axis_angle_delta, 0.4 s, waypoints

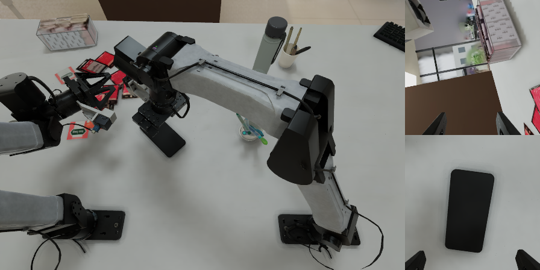R 270 117 109, 10 21 -97, 81 -59 -4, 93. L 356 268 153, 71 -69 -12, 2 19 -98, 52. Camera -3 2 571, 44 0 -90, 2 -100 1

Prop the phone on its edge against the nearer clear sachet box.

right position: -0.4 0.6 -4.3; rotation: -0.42 0.05 -0.91 8.3; gripper: 9.5
left position: 0.2 0.4 0.2; rotation: -0.59 0.35 0.73 1.0; gripper: 5.2
